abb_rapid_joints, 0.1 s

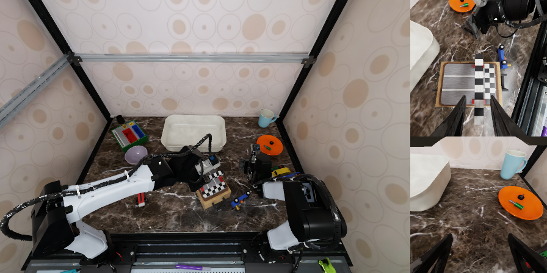R joints 3 91 25 36 4 -2, 389 -301 71, 87 -4 -50, -1 -100 6, 92. L joints -54 94 73 -30 6 7, 239 -66 172, 27 -57 -78, -90 -43 1, 39. Camera -58 -53 795, 64 -2 -77, -1 -100 1
T_ROB_R: MoveAbsJ [3.4,90.8,25.3,35.6,4.0,-1.9], vmax, fine, tool0;
T_ROB_R: g_MoveTo 92.4;
T_ROB_L: MoveAbsJ [-54.3,94.4,73.1,-30.4,6.2,7.5], vmax, fine, tool0;
T_ROB_L: g_MoveTo 39.4;

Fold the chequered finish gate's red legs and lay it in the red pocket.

T_ROB_L: MoveAbsJ [-54.8,94.1,74.8,-30.8,5.6,7.4], vmax, fine, tool0;
T_ROB_L: g_MoveTo 40.1;
